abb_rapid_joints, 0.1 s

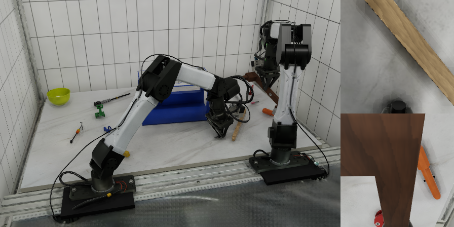R joints -17 101 91 -79 0 -25, 308 -400 147, 0 0 -100, 14 -99 0, 12. L joints -66 135 109 -49 2 9, 201 -168 15, 6 -24 -97, -97 -25 0, 11. Camera -759 259 685, 85 -19 -49, -22 -98 0
T_ROB_R: MoveAbsJ [-17.0,100.8,90.5,-79.4,-0.1,-25.1], vmax, fine, tool0;
T_ROB_R: g_MoveTo 11.8;
T_ROB_L: MoveAbsJ [-65.6,134.9,108.8,-49.3,1.9,8.9], vmax, fine, tool0;
T_ROB_L: g_MoveTo 10.9;

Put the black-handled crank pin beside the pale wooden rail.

T_ROB_R: g_MoveTo 0.0;
T_ROB_L: MoveAbsJ [-65.2,134.6,108.6,-49.4,1.9,9.0], vmax, fine, tool0;
T_ROB_L: g_MoveTo 0.2;
